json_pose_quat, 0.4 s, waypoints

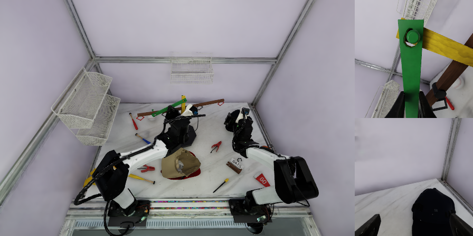R 435 -293 212, 96 -24 -17, -25 -97 -5, 92. L 393 94 324, 96 27 -2, 7 -35 -93, 19. Camera -130 74 885, 64 -2 -77, -1 -100 1
{"right": {"position": [0.435, -0.293, 0.212], "rotation": [0.064, 0.755, -0.114, 0.643], "gripper": 0.092}, "left": {"position": [0.393, 0.094, 0.324], "rotation": [0.469, -0.639, 0.322, -0.518], "gripper": 0.019}}

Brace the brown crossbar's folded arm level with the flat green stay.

{"right": {"position": [0.435, -0.293, 0.213]}, "left": {"position": [0.393, 0.096, 0.320], "rotation": [0.463, -0.640, 0.320, -0.522], "gripper": 0.006}}
